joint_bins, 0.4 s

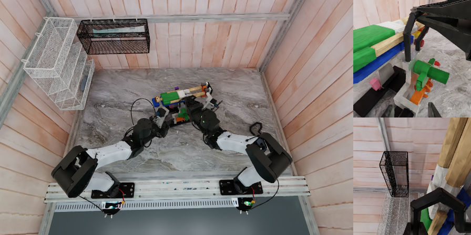R joints 38 86 34 52 12 89, 367 -59 222, 90 45 0, 0 -1 -100, 8. L joints -42 79 30 34 1 0, 302 28 160, 70 -66 -27, -68 -73 0, 35. Camera -148 -5 966, 49 0 -87, -2 -100 -1

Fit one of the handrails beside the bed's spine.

128 127 131 125 128 128 84 128 128 128 128 128 128 94
